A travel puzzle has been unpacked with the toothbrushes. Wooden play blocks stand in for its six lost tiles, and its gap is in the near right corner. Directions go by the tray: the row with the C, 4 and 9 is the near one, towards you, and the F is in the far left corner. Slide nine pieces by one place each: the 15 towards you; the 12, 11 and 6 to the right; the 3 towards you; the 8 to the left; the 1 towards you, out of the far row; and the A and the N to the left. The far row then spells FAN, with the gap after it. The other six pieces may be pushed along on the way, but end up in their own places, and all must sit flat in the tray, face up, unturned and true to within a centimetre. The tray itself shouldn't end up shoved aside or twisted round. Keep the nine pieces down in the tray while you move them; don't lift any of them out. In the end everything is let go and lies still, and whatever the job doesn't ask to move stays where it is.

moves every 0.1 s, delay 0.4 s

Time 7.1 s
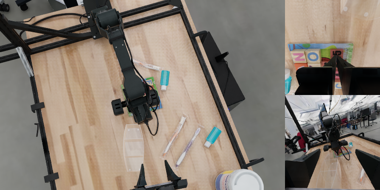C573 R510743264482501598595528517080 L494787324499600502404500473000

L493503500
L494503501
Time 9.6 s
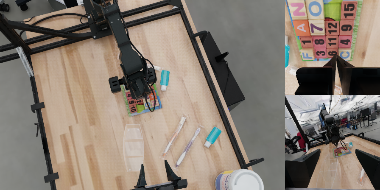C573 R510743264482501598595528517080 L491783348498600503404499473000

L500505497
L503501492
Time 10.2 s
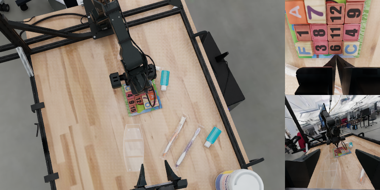C573 R510743264482501598595528517080 L491788352498600503404499474000

L502500493
L501501495
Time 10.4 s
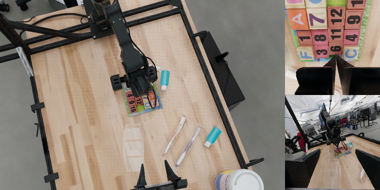C573 R510743264482501598595528517080 L492787350498600502404499474000

L501501496
L501500496
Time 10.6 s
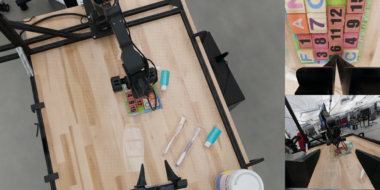C573 R510743264482501598595528517080 L492788348498600502404499474000

L501500495
L501500495
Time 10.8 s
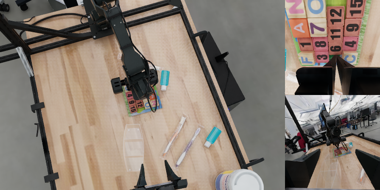C573 R510743264482501598595528517080 L493788347498600502404499474000

L500500497
hold
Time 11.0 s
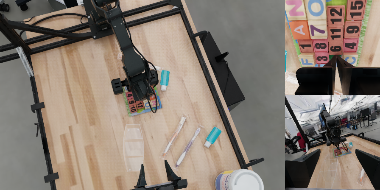C573 R510743264482501598595528517080 L493788346498600503404499474000

hold
hold
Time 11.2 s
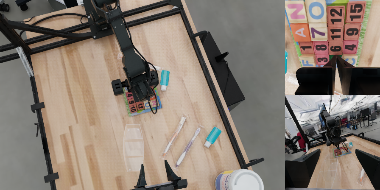C573 R510743264482501598595528517080 L493788345498600502404499474000

hold
L500493500
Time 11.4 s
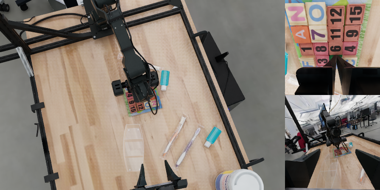C573 R510743264482501598595528517080 L493788345498600502404499474000

L500485500
L508486506
L516492512
L520501514
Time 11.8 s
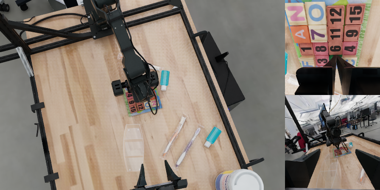C573 R510743264482501598595528517080 L493787344498600503404499474000

L519507515
L511511510
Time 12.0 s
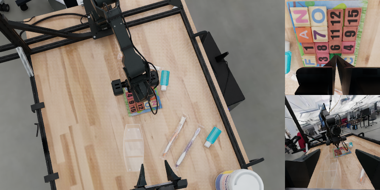C573 R510743264482501598595528517080 L494784345498600503404499473000

L504512503
L499509500
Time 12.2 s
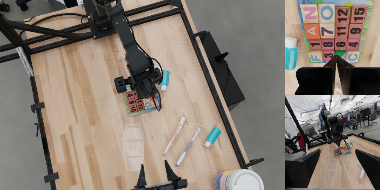C573 R510743264482501598595528517080 L497783347498600503404499473000

L498505501
L498502502
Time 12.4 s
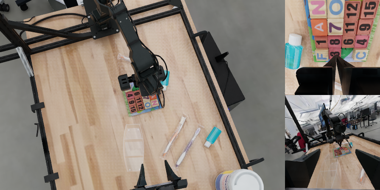C573 R510743264482501598595528517080 L501785350498600502404498473000

L497501502
L496502501
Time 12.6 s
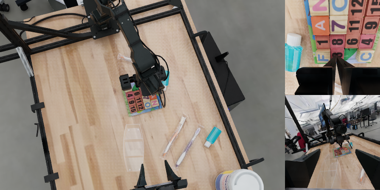C573 R510743264482501598595528517080 L501787350498600502404499474000

L494501499
L493502499
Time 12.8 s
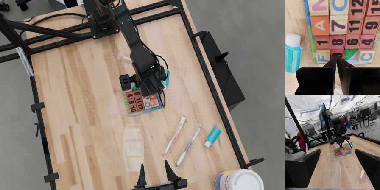C573 R510743264482501598595528517080 L501787350498600502404499474000

L492502499
L491502500
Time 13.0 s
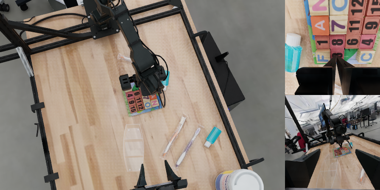C573 R510743264482501598595528517080 L501787350499600502404499473000

L491502499
L491501499
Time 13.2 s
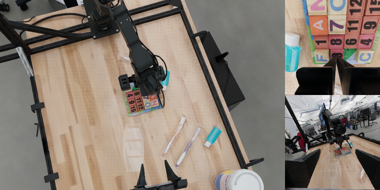C573 R510743264482501598595528517080 L500787350499600502404499473000

L491502499
L491502500
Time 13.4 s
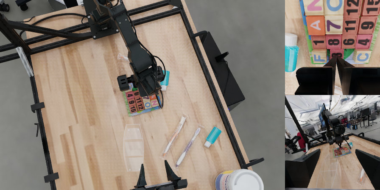C573 R510743264482501598595528517080 L499787350499600502404499473000

L492501499
L494502500
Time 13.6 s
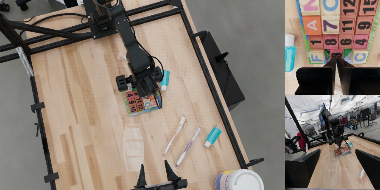C573 R510743264482501598595528517080 L497787349499600502404499473000

L495501499
L494502500
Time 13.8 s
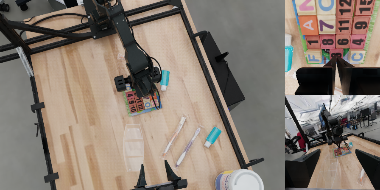C573 R510743264482501598595528517080 L496787349499600502404500473000

L493502499
L493502500
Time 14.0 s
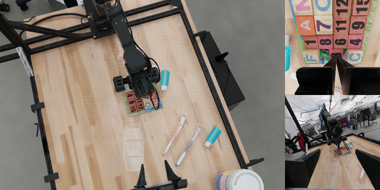C573 R510743264482501598595528517080 L495787349499600502404500473000

L494502500
L495502501
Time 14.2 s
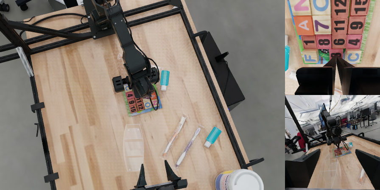C573 R510743264482501598595528517080 L494787348499600502404500473000

L498502501
L498502501
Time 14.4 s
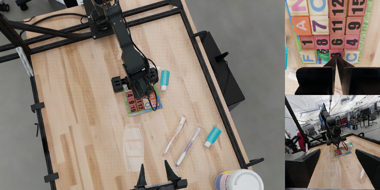C573 R510743264482501598595528517080 L493787348499600502404500473000

L499501501
L498502502
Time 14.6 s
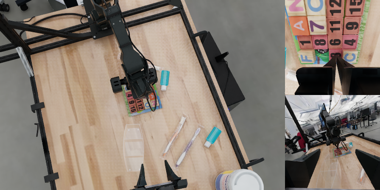C573 R510743264482501598595528517080 L492787348499600502404500473000

L498502501
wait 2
L499501501
L499494501
L498486501
L511486493
L523490487
L529500484
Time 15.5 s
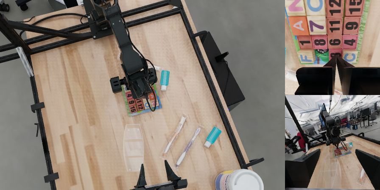C573 R510743264482501598595528517080 L492787348499600502404499473000

L528507486
L517512491
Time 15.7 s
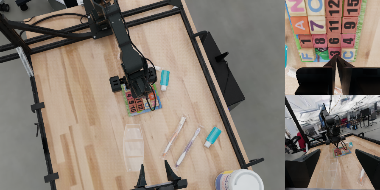C573 R510743264482501598595528517080 L492785348498600503404499473000

L506513497
L499509500
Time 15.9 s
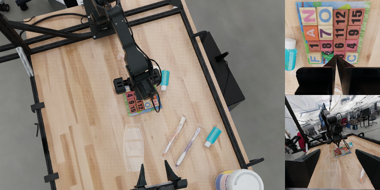C573 R510743264482501598595528517080 L497783345498600502404499473000

L499504501
L498503503
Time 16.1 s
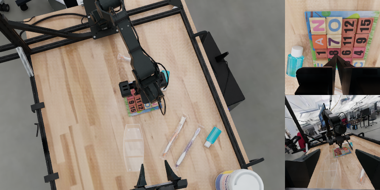C573 R510743264482501598595528517080 L502785342498600503404499473000

L498503504
L498502505
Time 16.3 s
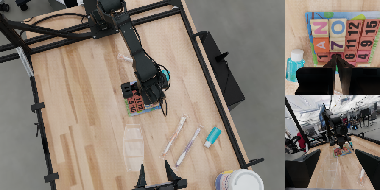C573 R510743264482501598595528517080 L503787342498600502404499473000

L497502507
L496502509
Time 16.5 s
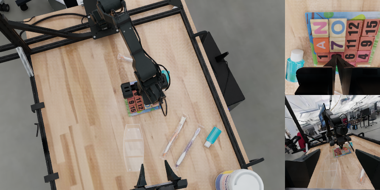C573 R510743264482501598595528517080 L503787342498600502404499473000

L497502509
L497502509
